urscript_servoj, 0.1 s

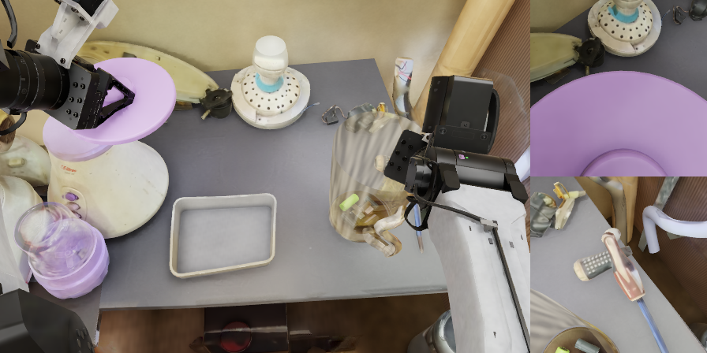R joints -19 74 59 -34 8 14, 331 -279 183, 57 -34 -75, -57 -82 -6, 15. L joints 13 103 112 -70 38 46, 423 134 294, 51 -51 -69, -69 -73 2, 47. Camera 6 4 701, 54 -8 -84, -14 -99 1
servoj([-0.3332, 1.2961, 1.0266, -0.5903, 0.1383, 0.2455]) # right
rq_move(215) # right
servoj([0.2323, 1.7908, 1.9540, -1.2284, 0.6607, 0.8001]) # left
rq_move(130) # left

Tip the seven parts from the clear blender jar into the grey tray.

servoj([-0.3308, 1.2871, 1.0263, -0.5741, 0.1384, 0.2514]) # right
rq_move(255) # right
rq_move(249) # left
